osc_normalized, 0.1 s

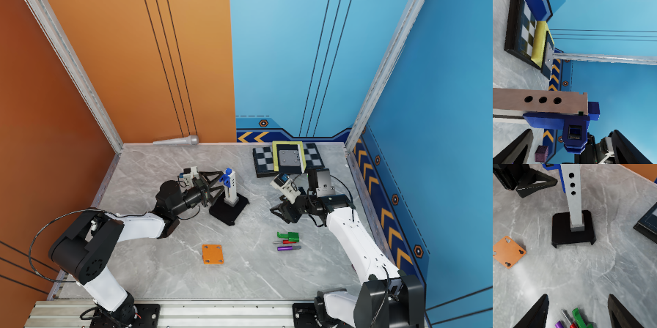R 294 -170 185, 40 62 -67, 80 -59 -8, 56. L 379 26 202, 60 -80 -4, 3 -2 100, 77. Camera -126 -66 896, 64 0 -77, 0 -100 0

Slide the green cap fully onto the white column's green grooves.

[-0.049, -0.025, -0.030, -0.022, 0.020, -0.040, -0.25, -0.023, 0.023, -0.011, 0.009, 0.005, 0.001, -0.74]
